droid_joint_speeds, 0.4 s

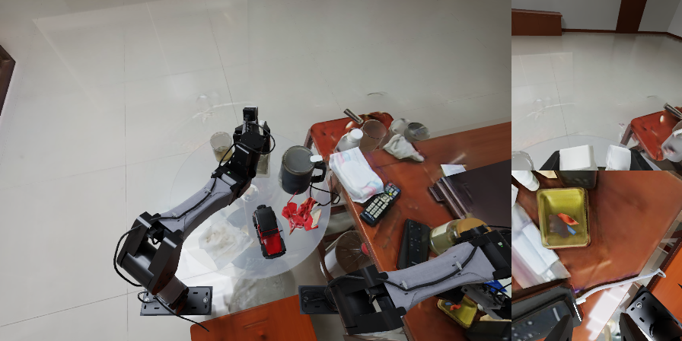R joints -73 70 73 -84 18 60, 14 -452 203, -24 -23 -94, -71 70 1, 40. L joints -35 97 70 15 -25 -13, 466 0 267, 97 -16 -20, -14 -98 12, 52. Camera -41 16 898, 48 -2 -87, -1 -100 2

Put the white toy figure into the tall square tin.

[0.00, 0.00, 0.00, 0.00, 0.00, 0.00, 0.58, 0.00, 0.03, -0.08, 0.11, 0.00, 0.00, 0.55]
